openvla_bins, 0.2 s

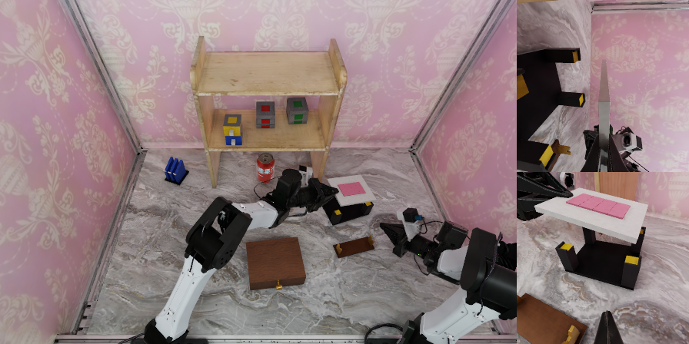R 393 171 915, -61 -36 71, 78 -46 43, 1. L 240 63 928, 94 -11 31, 16 -66 -73, 7. Camera 883, -1 -64 -77

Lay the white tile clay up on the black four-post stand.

128 128 128 128 128 129 5 129 130 132 127 128 128 0
